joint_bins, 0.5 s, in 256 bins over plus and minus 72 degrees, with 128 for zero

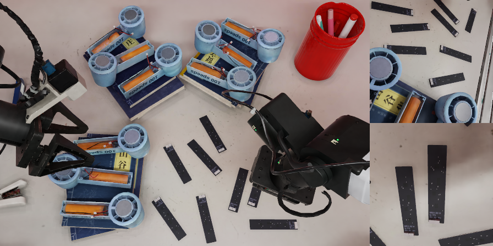R joints 39 72 49 -57 0 60, 181 -162 90, 13 11 -98, -36 -92 -15, 31. L joints -7 76 63 -69 49 50, 219 152 194, 0 -77 -64, -86 -32 39, 75. Camera -2 -3 711, 44 -2 -90, -2 -100 1

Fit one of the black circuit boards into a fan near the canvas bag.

128 142 126 136 128 128 84 128 128 128 128 128 128 202
